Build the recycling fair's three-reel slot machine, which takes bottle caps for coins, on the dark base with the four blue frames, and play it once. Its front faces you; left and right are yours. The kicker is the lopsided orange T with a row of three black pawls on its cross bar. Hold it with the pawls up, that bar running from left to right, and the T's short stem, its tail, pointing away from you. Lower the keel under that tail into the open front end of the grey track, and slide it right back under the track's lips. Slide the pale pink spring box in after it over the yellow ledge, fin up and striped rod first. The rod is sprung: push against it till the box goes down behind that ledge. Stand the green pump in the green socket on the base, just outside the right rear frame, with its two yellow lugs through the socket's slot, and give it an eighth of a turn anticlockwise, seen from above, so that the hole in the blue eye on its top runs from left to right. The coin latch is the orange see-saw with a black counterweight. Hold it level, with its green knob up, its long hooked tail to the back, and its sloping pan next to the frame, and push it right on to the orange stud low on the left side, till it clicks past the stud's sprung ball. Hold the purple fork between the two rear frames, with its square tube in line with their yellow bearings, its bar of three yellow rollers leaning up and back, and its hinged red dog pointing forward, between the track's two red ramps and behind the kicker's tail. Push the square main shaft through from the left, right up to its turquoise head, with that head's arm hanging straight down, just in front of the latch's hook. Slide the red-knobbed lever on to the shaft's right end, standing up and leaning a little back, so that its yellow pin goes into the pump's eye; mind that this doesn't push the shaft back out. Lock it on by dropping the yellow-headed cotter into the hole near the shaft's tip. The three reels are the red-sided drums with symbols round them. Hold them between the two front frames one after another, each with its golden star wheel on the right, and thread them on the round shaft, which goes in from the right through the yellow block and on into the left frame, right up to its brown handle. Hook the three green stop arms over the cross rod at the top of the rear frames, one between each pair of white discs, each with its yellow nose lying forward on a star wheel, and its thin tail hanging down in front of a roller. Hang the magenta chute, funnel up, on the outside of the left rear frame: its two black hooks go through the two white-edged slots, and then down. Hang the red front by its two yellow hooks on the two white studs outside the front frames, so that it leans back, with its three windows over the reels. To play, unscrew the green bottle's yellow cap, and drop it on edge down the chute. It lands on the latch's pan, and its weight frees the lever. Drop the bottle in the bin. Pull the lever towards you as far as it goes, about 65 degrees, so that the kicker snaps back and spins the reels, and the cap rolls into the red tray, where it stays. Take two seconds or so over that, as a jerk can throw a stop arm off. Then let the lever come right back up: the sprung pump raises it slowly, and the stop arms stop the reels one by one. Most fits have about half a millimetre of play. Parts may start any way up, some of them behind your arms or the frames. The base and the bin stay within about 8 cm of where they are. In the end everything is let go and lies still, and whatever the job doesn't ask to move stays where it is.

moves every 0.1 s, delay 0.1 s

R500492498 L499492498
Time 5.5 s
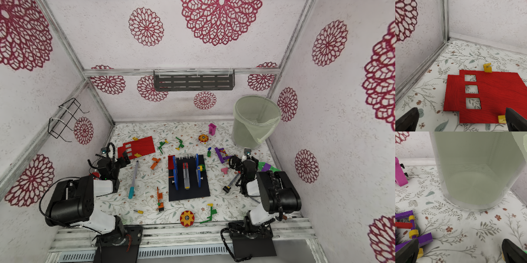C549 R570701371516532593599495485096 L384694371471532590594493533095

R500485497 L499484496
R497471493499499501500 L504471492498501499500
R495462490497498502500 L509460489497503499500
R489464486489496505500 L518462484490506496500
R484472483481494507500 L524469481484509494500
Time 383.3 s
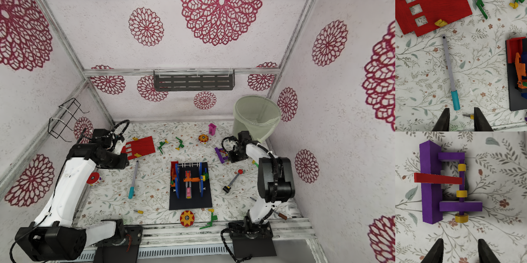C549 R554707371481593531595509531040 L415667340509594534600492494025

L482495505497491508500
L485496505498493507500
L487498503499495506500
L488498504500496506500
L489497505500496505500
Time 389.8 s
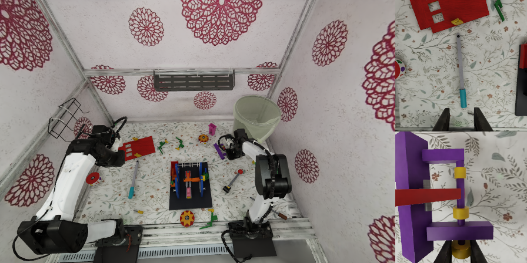C549 R549707376483592535592503538021 L410666341500595531600499503025

R479496514517483488490
R481497516518483487490
R481496517519483487490
R481495519520482487490
R480492520521482487490
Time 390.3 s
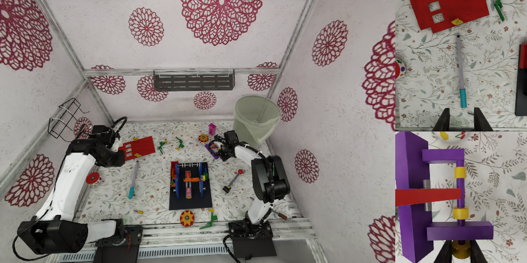C549 R540706379485587546581485556021 L410666341500595531600499503025

R480491521521482487490
R480490520522482487490
R480490521522482487490
R480491520522482487490
R478491521522482487490
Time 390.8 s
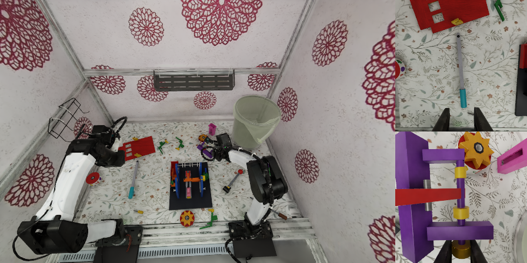C549 R530704384483578560562461569021 L410666341500595531600499503025

R478492521521482487490
R477495520521482487490
R478498520520483487490
R478501518520483487490
R477499518520483487490
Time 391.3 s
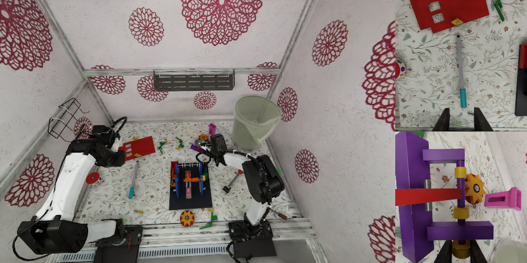C549 R520700389476566572537438569021 L410666341500595531600499503025

R477497518521482487490
R477496518521482487490
R479496516519484489490
R481496514517486491490
R484495512514489494490
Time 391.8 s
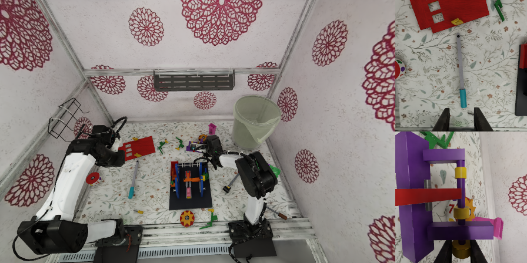C549 R512699394469555577512421561021 L410666341500595531600499503025

R487495510512491497490
R489495509510493498490
R490495509509494499490
R491505508507495500490
R492511507506497501490
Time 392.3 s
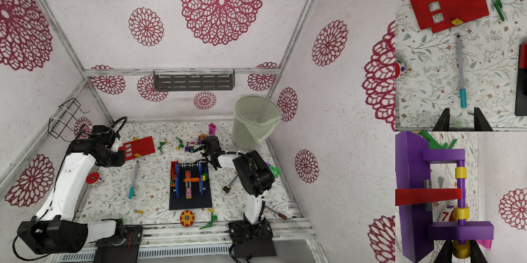C549 R509698396465550579501416554021 L410666341500595531600499503025

R493513507506498502490
R495512505505498502490
R496510504505499502490
R497510503504499502490
R498513502504499502490
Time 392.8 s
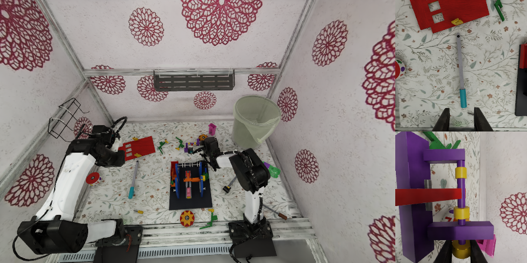C549 R508702397464549579500415552021 L410666341500595531600499503025

R499515501503499502490
R499516500503499502490
R499514499502499502490
R499511499502499502490
R499508500503499502490
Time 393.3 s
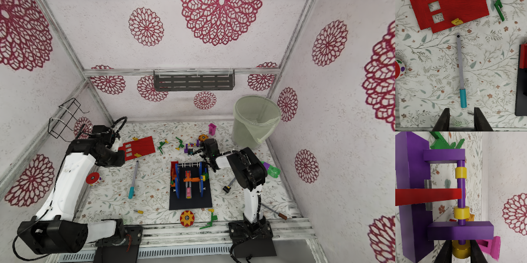C549 R508705398463548580500414552021 L410666341500595531600499503025

R499507500503499502490
R499508499
R500508498
R500508498
R500506499
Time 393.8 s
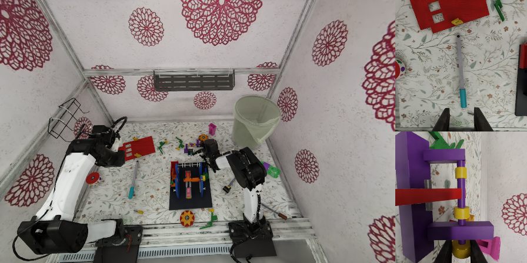C549 R508707397463548580500414551021 L410666341500595531600499503025

hold
R499495503
R499495502
R500498501
hold
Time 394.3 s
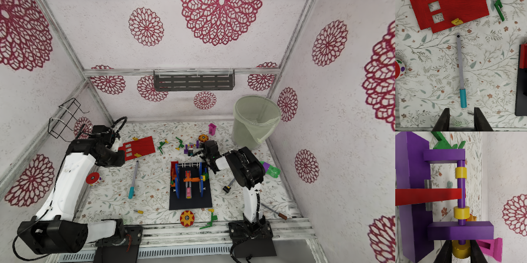C549 R507707398462545580501413549021 L410666341500595531600499503025

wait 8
R501502500
R501503500
R501504500
R501506500
R501506500
R501506500499501500490
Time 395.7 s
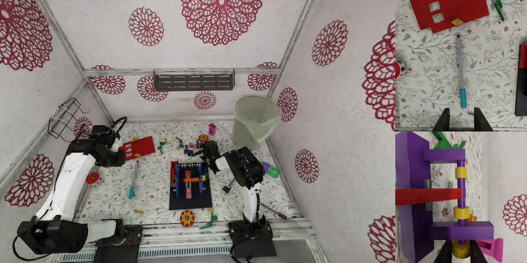C549 R507708397462546580501413550021 L410666341500595531600499503025

R501504500
R501503501
R501503501
R501503501
R501503500
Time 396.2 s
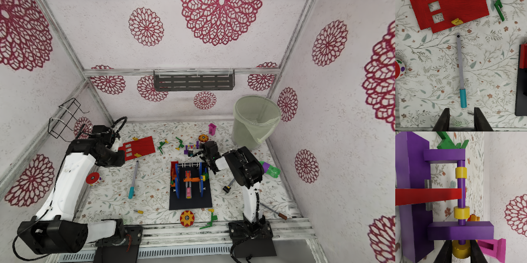C549 R507709398462546580501413550021 L410666341500595531600499503025

R501503500
R501503500
R501503500
R501503500
R501503500
R501503499
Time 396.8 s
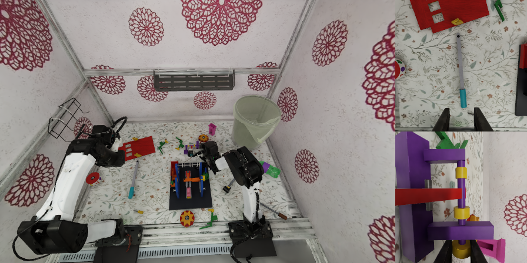C549 R507709398462545580501413549021 L410666341500595531600499503025

R501503499
R501503499
R501503499
R501503499
R501503499
R500500500500500500490
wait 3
R500500500500500500515
R500500500500500500515
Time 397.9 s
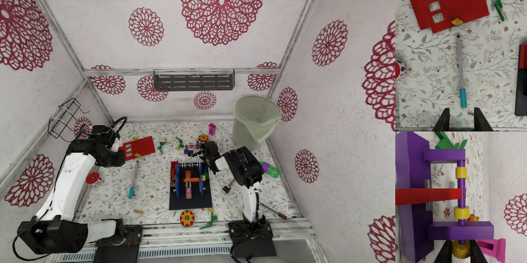C549 R507709398462545581502413549022 L410666341500595531600499503025

R500500500500500500514
R500498500
R500496501
R500496501
R499496501
R499496501
R500496501
R500496501
R499496501
R499496501
R500496501
R500496501
R500496501
R499496501
R499496501
R499496501
R500496501
R500497501
R500497501
R499497501
R500497501
R500497501
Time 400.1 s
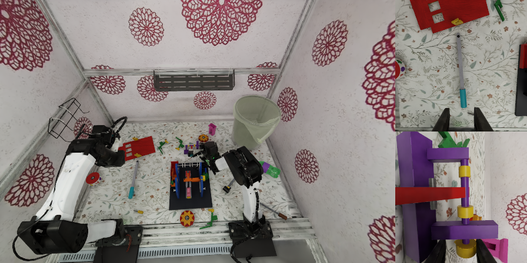C549 R507710398462546580501414550035 L410666341500595531600499503025

R500498501
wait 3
R500498497
R499496494
R502491487
R507489480
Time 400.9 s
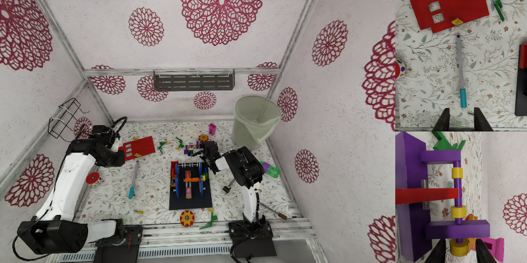C549 R507706398461544581502412548035 L410666341500595531600499503025

R511487472
R512484468
R508477477495504502500
R504474486492507504500
R500468494488512507500
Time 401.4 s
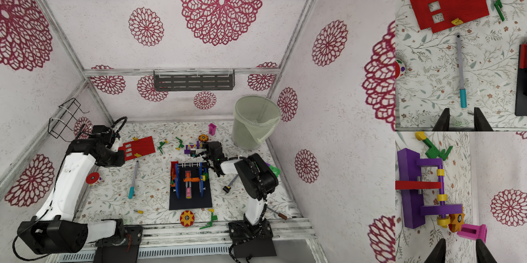C549 R511695390461541582505412547035 L410666341500595531600499503025

R499463499485516510500
R500463500483519512500
R502469498481521512500
R504483496479523512500
R505492495477523512500
